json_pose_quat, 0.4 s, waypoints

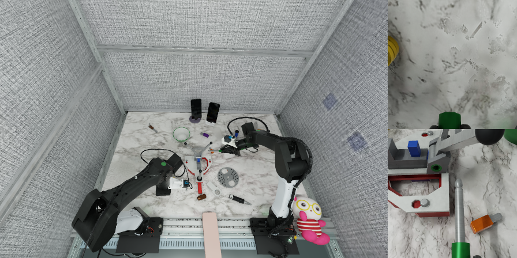R 377 -108 70, 0 82 -58, 100 0 1, 13. L 151 208 74, 1 9 -100, -100 -6 -1, 16. Camera -100 82 882, 62 -2 -79, 0 -100 2
{"right": {"position": [0.377, -0.108, 0.070], "rotation": [0.323, -0.625, -0.630, -0.328], "gripper": 0.013}, "left": {"position": [0.151, 0.208, 0.074], "rotation": [0.035, -0.727, 0.685, 0.028], "gripper": 0.016}}

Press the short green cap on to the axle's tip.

{"right": {"position": [0.367, -0.095, 0.060], "rotation": [0.344, -0.605, -0.644, -0.316], "gripper": 0.000}, "left": {"position": [0.184, 0.187, 0.084], "rotation": [-0.094, -0.707, 0.692, -0.107], "gripper": 0.000}}
